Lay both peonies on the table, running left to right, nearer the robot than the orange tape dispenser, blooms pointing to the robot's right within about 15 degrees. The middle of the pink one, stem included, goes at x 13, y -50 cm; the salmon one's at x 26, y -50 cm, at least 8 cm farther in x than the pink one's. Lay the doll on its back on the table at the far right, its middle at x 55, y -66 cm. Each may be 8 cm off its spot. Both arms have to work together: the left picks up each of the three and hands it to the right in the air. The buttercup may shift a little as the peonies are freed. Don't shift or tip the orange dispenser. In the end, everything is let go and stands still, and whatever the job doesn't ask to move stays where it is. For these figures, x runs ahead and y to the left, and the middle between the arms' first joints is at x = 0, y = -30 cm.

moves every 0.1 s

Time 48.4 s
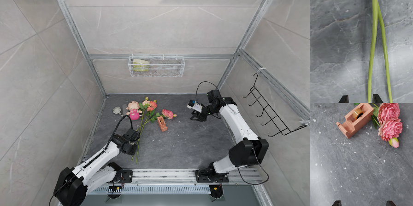C550 R562664363445581520536501593046 L460706318503599517597501474027

L505508503
L505506504
L505506504
L506506505
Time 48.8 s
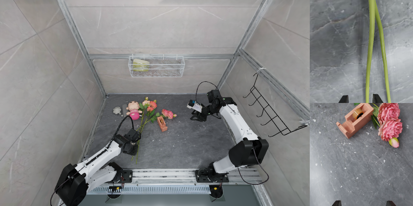C550 R562664363445581520536501593046 L461708318503599516597501474027

L506507505
L506508505
L506507505
L506507505
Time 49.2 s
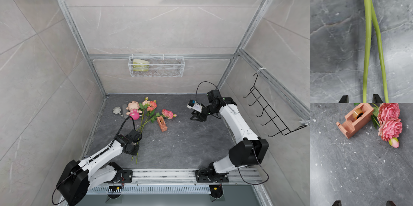C550 R562664363445581520536501593046 L462711319503599516597502474027

L504507505
L503508504
L502509504
L502509504
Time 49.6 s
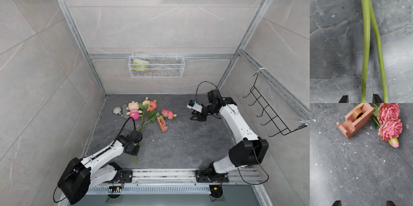C550 R562664363445581520536501593046 L463713319503599516597502474027

L502509504
L502508504
L502508504
L502508505
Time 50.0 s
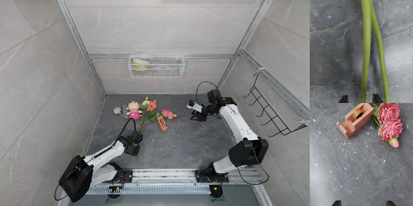C550 R562664363445581520536501593046 L463716320503599516597502474027

L503509505
L502509504
L502509504
L502508504
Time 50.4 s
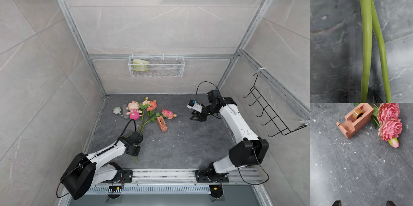C550 R562664363445581520536501593046 L463719320503599516597502475027

L502508504
L500500500500500500500
L500500500
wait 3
L500499499
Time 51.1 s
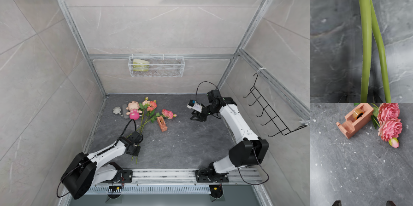C550 R562664363445581520536501593046 L463719320503599517597502475027

L500499499500500500474
L500499499500500500474
L501499499500500500491
hold
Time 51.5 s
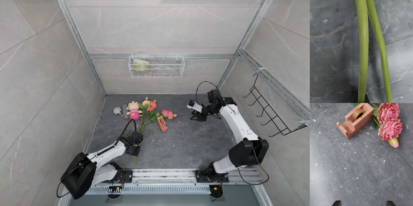C550 R562664363445581520536501593046 L463719320502599517597502475004

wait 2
R497499498499499500500 L500497500
R494498495499498499500 L500494500499501500497
R487496488499495498500 L501482501500503500497
R483495482499492497500 L502471503500505499497
R480493476498491497500 L504454506500505499497
